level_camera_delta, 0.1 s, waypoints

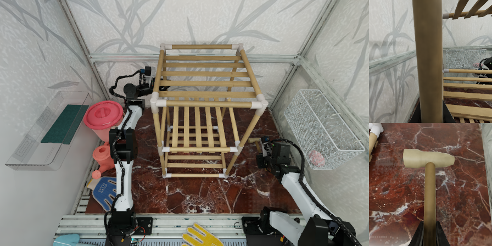R 401 781 417, 7 74 67, 99 -16 7, 15. L -73 525 678, 97 -18 17, 17 1 -98, 16. Camera 893, 0 78 63, 100 -1 0

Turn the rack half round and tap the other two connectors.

R498562507498505517485 L501499499501500500484
